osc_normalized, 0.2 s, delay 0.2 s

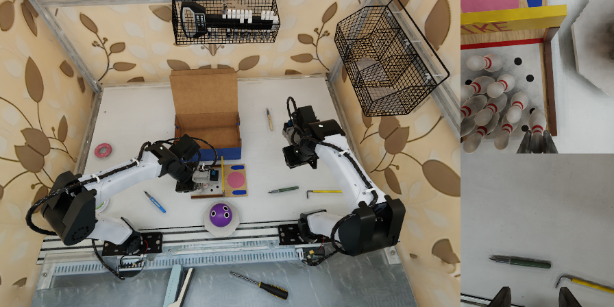R 221 -266 144, 17 5 -98, 25 -97 0, 40. L 175 74 74, -5 -33 -94, -99 10 1, 11. Camera -141 -33 889, 48 -2 -88, -6 -100 -1

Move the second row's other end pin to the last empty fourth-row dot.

[0.000, 0.000, 0.000, 0.000, 0.000, 0.000, 0.13, 0.000, 0.000, 0.000, 0.000, 0.000, 0.000, 0.93]
